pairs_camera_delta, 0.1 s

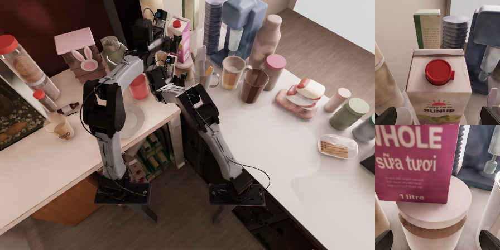R -45 -263 1036, 48 -63 61, 88 39 -28, 92. L -69 -375 884, 49 -60 63, 86 43 -26, 91. Camera 849, -1 -51 -86

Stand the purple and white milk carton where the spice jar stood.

R: position x=-2 y=-1 z=+0 rotation rx=+0.8 ry=+0.0 rz=+0.5 | L: grip=+1
